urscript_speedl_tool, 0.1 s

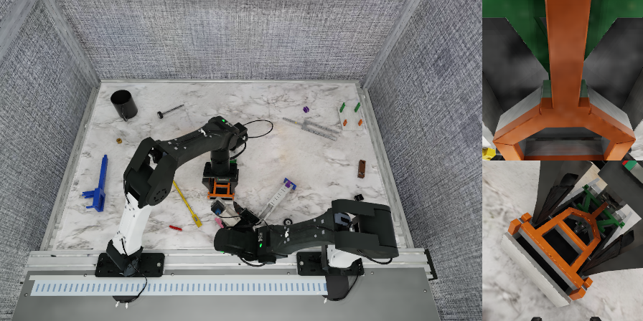R -12 853 302, -30 49 82, 71 -46 54, 30. L -50 877 377, 0 93 -36, 100 -2 -4, 66. Camera 923, 2 87 48, 100 -2 0

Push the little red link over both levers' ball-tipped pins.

speedl(in_tool([0.000, 0.000, 0.000, 0.00, 0.00, 0.00]), a=5) # right
rq_move(173) # right
speedl(in_tool([0.000, 0.000, 0.000, 0.00, 0.00, 0.00]), a=5) # left
rq_move(73) # left
